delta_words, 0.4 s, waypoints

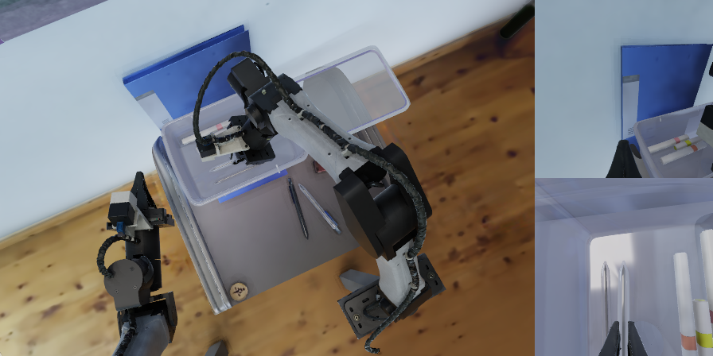R -67 817 186, -45 85 -28, -36 11 92, 9. L -226 697 122, -10 2 99, 99 0 10, 0. Camera 864, 0 98 17, 100 0 0

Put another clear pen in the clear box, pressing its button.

R left 19 down 23 away 12 tipaway 4 ccw 3 tipleft 5 open 14 L right 36 away 5 cw 10
